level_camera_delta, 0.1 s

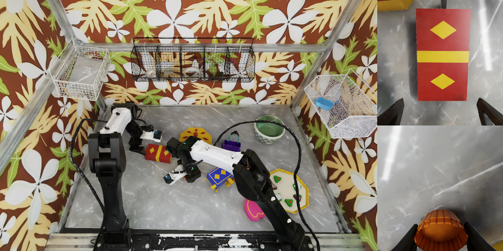R 3 866 397, 2 100 1, -49 0 87, 55. L -202 819 531, 33 94 -7, -18 -1 -98, 92. Camera 888, 0 78 63, 100 0 0

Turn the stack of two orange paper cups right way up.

R500500500500500500523 L507519501503499500501
